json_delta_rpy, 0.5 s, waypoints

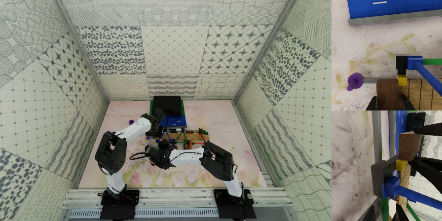R 294 66 78, 86 -5 -51, 51 -2 86, 24. L 345 128 95, 24 -1 -97, -5 -100 0, 29. Camera -99 53 877, 64 0 -77, -1 -100 -1

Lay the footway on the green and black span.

{"right": {"position": {"x": -27.6, "y": -16.9, "z": 26.4}, "rotation": {"roll": 4.1, "pitch": 2.3, "yaw": 1.3}}, "left": {"position": {"x": 17.6, "y": 38.0, "z": 21.2}, "rotation": {"roll": -1.1, "pitch": -1.4, "yaw": -6.7}}}
